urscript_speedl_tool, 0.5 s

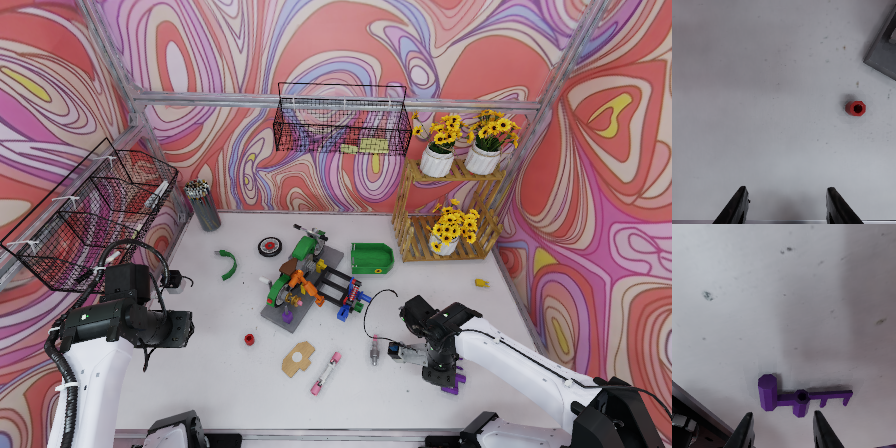R 264 752 242, 21 98 1, 29 -7 96, 35. L -327 633 285, 0 92 39, 100 0 0, 46. Camera 818, 2 72 70, 100 -2 0

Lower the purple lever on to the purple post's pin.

speedl(in_tool([-0.013, -0.005, 0.024, 0.01, -0.01, 0.01]), a=5) # right
rq_move(162) # right
speedl(in_tool([0.000, 0.000, 0.000, 0.00, 0.00, 0.00]), a=5) # left
rq_move(125) # left
